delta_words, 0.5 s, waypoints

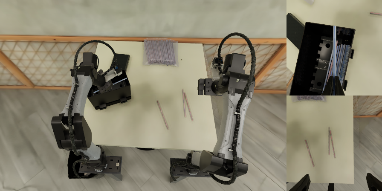R 278 634 403, 1 87 49, 100 1 -3, 93. L -181 753 508, 34 87 37, 52 16 -84, 6. Camera 952, -1 86 50, 100 1 0

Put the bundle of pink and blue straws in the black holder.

R right 0 L left 39 up 10 away 31 tipaway 7 cw 14 tipright 1 close 2
